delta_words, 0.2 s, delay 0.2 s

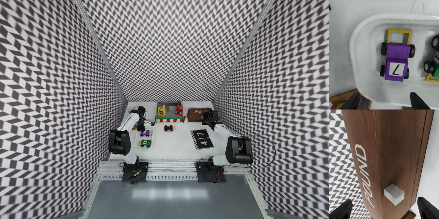R 380 762 526, 0 64 77, -1 77 -64, 81. L -210 784 419, 0 100 7, 2 7 -100, 64. Camera 896, -1 77 63, 100 1 0

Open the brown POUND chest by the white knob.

R tipaway 0 close 1 L left 1 down 5 near 12 tipnear 3 cw 1 tipleft 1 close 1
